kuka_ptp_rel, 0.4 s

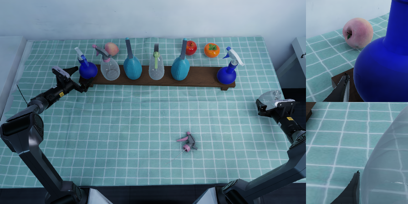R joints -54 123 -58 -74 -52 30, 396 -547 46, 90 5 -44, 6 -100 1, 83. L joints 24 131 -78 77 -62 -45, 536 324 94, 78 -59 -22, -60 -80 0, 98. Camera 22 -18 857, 43 1 -90, -1 -100 -2

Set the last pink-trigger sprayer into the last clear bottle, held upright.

R: PTP_REL {A1 1.62, A2 -0.56, A3 -0.90, A4 2.14, A5 2.13, A6 0.69}
R: GRIP(42.5)
L: PTP_REL {A1 2.61, A2 -8.25, A3 2.04, A4 4.29, A5 1.33, A6 -6.01}
L: GRIP(45.2)
